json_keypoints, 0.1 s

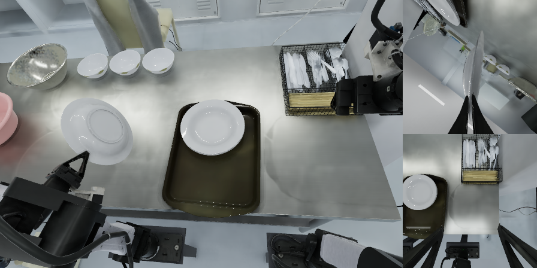R 276 -276 315, 48 0 -88, 0 -100 0, 90. L 201 387 204, 94 -27 -22, 9 79 -60, 4. Camera -24 -23 713, 49 15 -86, 7 -99 -13
{"right": {"points": [217.9, -276.4, 420.3, 275.7, -220.9, 315.3, 275.8, -331.2, 315.0]}, "left": {"points": [88.1, 419.1, 230.1, 201.6, 396.0, 196.6, 199.6, 377.2, 211.0]}}

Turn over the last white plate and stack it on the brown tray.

{"right": {"points": [217.9, -276.2, 420.4, 275.7, -220.0, 315.5, 275.9, -331.6, 315.1]}, "left": {"points": [115.7, 399.9, 238.9, 227.8, 365.8, 210.8, 221.9, 347.5, 216.4]}}
